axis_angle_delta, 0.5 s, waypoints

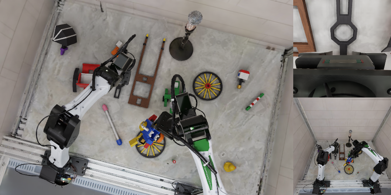R 254 -52 229, -18 51 -84, 29 85 45, 32. L 456 160 38, 29 -1 -96, -1 100 -1, 38. Camera 236 -15 1139, 13 3 -99, 24 -97 0

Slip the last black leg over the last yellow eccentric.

right position: 0.0 -0.1 -0.1; rotation: -0.55 0.45 -0.70 0.3; gripper: 1.9
left position: 1.0 0.2 -1.6; rotation: -0.29 -0.92 0.25 1.0; gripper: 3.7
